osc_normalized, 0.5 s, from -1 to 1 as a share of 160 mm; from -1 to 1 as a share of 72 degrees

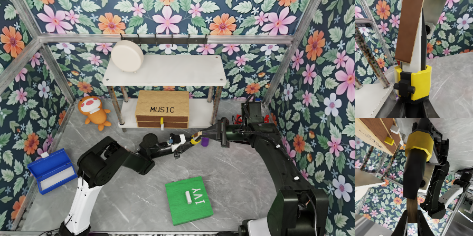R 316 -148 267, 24 90 -37, -89 5 -45, 14. L 357 -115 147, 23 -97 7, -92 -24 -31, 21. Camera -130 -44 883, 64 -1 -76, 0 -100 1

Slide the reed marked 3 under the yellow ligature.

[-0.006, 0.028, -0.028, -0.010, -0.001, -0.004, 0.80, -0.005, -0.001, 0.001, 0.000, -0.001, -0.004, 0.79]
